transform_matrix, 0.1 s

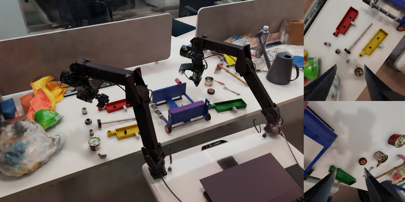R 404 -127 114, 5 -18 -98, 73 -67 16, 65. L 320 455 190, 31 -31 -90, -80 -60 -6, 65. Camera -663 619 930, 73 -32 -60, -40 -92 0
right matrix: 0.684 0.728 0.050 0.404 0.723 -0.666 -0.183 -0.127 -0.100 0.161 -0.982 0.114; gripper: 0.065
left matrix: 0.523 -0.795 0.306 0.320 -0.734 -0.603 -0.312 0.455 0.433 -0.061 -0.899 0.190; gripper: 0.065

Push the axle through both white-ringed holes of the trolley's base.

right matrix: 0.577 0.816 0.041 0.413 0.802 -0.555 -0.221 -0.155 -0.157 0.160 -0.975 0.114; gripper: 0.066
left matrix: 0.423 -0.873 0.243 0.332 -0.805 -0.485 -0.341 0.460 0.415 -0.052 -0.908 0.175; gripper: 0.066
